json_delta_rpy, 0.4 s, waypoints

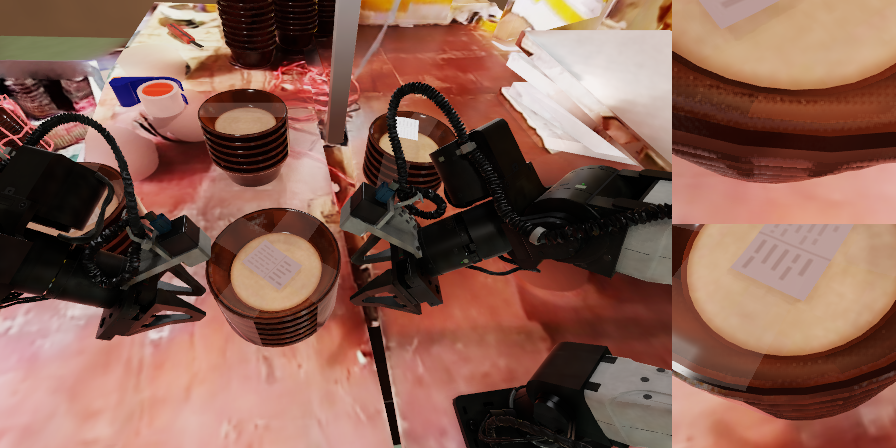R 167 -93 123, 8 75 -65, 97 -21 -12, 59. L 173 119 84, 0 -70 -71, -98 -13 13, 33. Camera -15 -14 465, 62 -14 -78, -13 -99 7

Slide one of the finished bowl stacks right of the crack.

{"right": {"position": {"x": 13.2, "y": 21.5, "z": 4.4}, "rotation": {"roll": 1.9, "pitch": -2.9, "yaw": 2.2}, "grip": 0.62}, "left": {"position": {"x": 14.3, "y": -24.1, "z": 3.7}, "rotation": {"roll": -3.1, "pitch": -4.0, "yaw": -3.3}, "grip": 0.34}}
